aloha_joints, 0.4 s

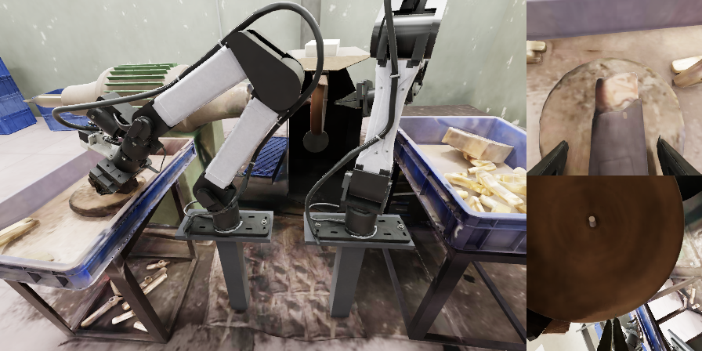R joints -26 102 70 -54 -75 22, 361 -143 529, 44 86 -25, -37 -8 -93, 0. L joints 85 53 25 -14 5 4, 39 431 446, 15 72 -68, 98 -19 1, 80. Camera -417 -8 762, 83 13 -54, 11 -99 -6
[1.479, 0.932, 0.433, -0.252, 0.091, 0.064, 0.87, -0.453, 1.780, 1.219, -0.937, -1.310, 0.383, 0.00]

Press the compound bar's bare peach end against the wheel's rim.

[1.460, 0.936, 0.426, -0.240, 0.072, 0.065, 0.87, -0.452, 1.780, 1.220, -0.937, -1.310, 0.383, 0.00]
